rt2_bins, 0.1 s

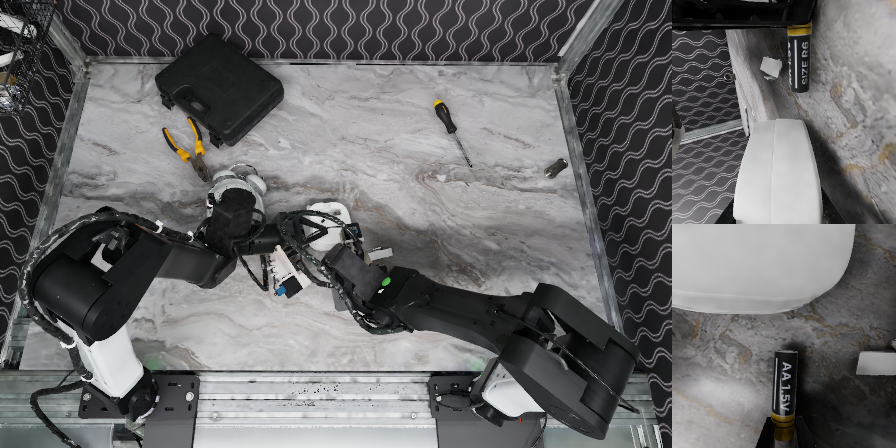R 208 -65 16, 36 20 -91, 23 -97 -12, 13. L 295 0 45, 22 -89 -40, -5 40 -92, 39. Camera 0 -28 852, 37 -1 -93, 0 -100 1

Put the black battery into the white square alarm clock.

0 128 127 134 128 129 127 255 128 128 128 128 128 128 255
